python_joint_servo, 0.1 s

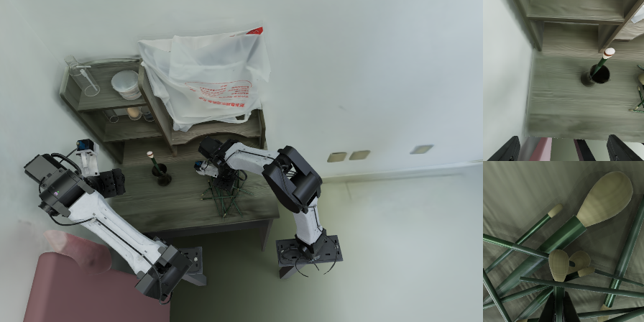R joints 45 109 73 -48 -2 -21, 253 29 27, 4 8 -100, 91 -42 0, 7. L joints 49 60 78 -81 23 38, 186 341 274, 56 5 -83, 9 -100 0, 77. Camera -152 -14 965, 47 -2 -88, -8 -100 -2
right.servo_j([0.780, 1.911, 1.271, -0.845, -0.030, -0.359])
right.gripper.move(0.007)
left.servo_j([0.850, 1.055, 1.358, -1.421, 0.405, 0.667])
left.gripper.move(0.077)

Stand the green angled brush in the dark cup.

right.servo_j([0.814, 1.903, 1.282, -0.861, -0.028, -0.324])
right.gripper.move(0.001)
left.gripper.move(0.078)
